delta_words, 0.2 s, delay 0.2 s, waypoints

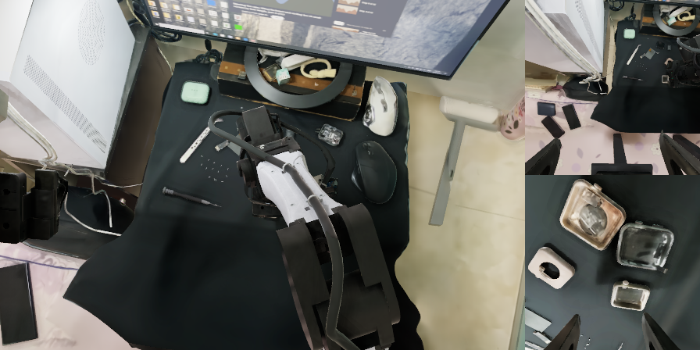R 15 904 229, 0 100 6, 0 6 -100, 53. L -262 512 140, 5 89 46, 100 0 -10, 92. Camera 949, 0 96 28, 100 0 0

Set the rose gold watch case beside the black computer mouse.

R right 30 up 20 away 15 tipaway 1 ccw 21 tipright 1 open 5 L right 0 tipaway 0
